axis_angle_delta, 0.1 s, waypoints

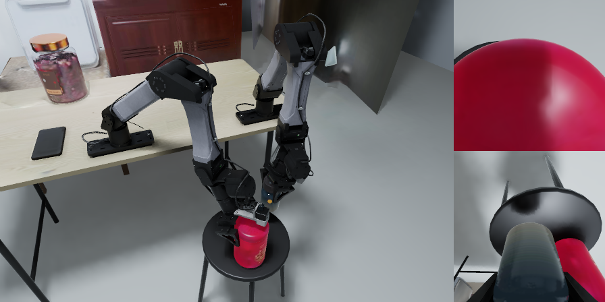R -231 -177 -147, 0 24 -97, -100 -3 -1, 65. L -321 -38 -173, -33 -30 -90, -67 74 0, 92. Camera -816 203 565, 74 -28 -62, -35 -94 0

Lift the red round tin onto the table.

right position: 0.0 0.0 0.0; rotation: -0.25 -0.07 -0.96 0.2; gripper: 5.3
left position: -0.5 -0.7 0.1; rotation: -0.70 0.71 0.00 1.3
